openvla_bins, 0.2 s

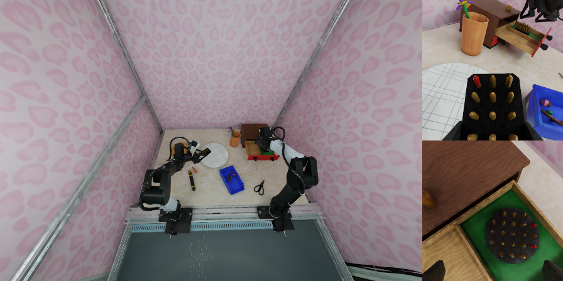R 412 28 939, 36 7 93, 81 48 -35, 86. L -56 96 864, 86 -14 49, 50 44 -75, 48. Camera 887, -1 -64 -77

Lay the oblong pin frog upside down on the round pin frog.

111 131 121 136 118 115 232 131 127 127 111 130 123 98
